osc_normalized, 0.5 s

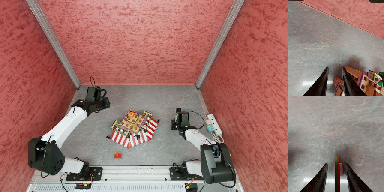R 319 -280 45, 63 2 -78, 2 -100 -2, 43. L 382 203 194, 63 -16 -76, 14 -94 31, 32. Camera -122 -36 893, 63 -1 -77, -1 -100 1

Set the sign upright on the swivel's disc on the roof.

[-0.002, 0.005, -0.014, 0.005, 0.017, 0.001, 1.00, 0.000, 0.000, 0.000, 0.000, 0.000, 0.000, 0.30]
